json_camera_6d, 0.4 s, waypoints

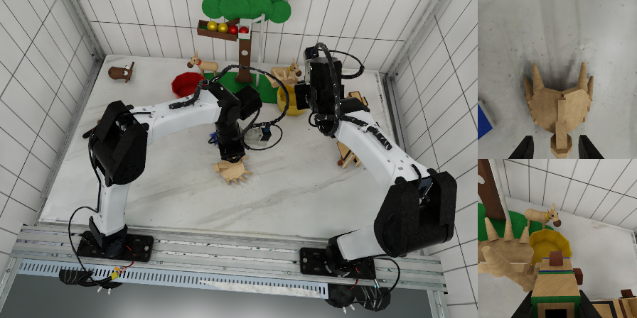R 197 -204 804, 3 -48 88, 98 -17 -13, 31. L -16 -13 864, 10 50 86, 18 84 -51, 40. Camera 847, 1 -48 -88
{"right": {"position": [0.197, -0.204, 0.804], "rotation": [-0.216, -0.861, -0.460, 0.976, -0.174, -0.133], "gripper": 0.031}, "left": {"position": [-0.016, -0.013, 0.864], "rotation": [0.978, -0.209, 0.004, 0.182, 0.843, -0.507], "gripper": 0.040}}

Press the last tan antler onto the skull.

{"right": {"position": [0.197, -0.204, 0.803], "rotation": [-0.216, -0.861, -0.461, 0.976, -0.173, -0.133], "gripper": 0.000}, "left": {"position": [-0.040, -0.008, 0.850], "rotation": [0.966, -0.083, 0.243, 0.192, 0.862, -0.470], "gripper": 0.038}}
